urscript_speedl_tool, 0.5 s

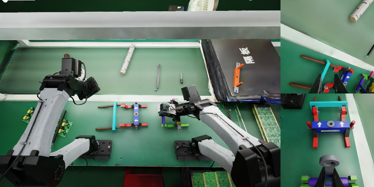R 102 679 163, -77 64 -1, -1 0 100, 12. L -232 595 266, 19 93 32, 85 -32 43, 23. Camera 773, -1 92 38, 100 2 0

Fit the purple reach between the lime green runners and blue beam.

speedl(in_tool([0.018, -0.002, 0.038, -0.02, -0.60, -0.04]), a=5) # right
rq_move(255) # right
speedl(in_tool([0.000, 0.000, 0.000, 0.00, 0.00, 0.00]), a=5) # left
rq_move(190) # left
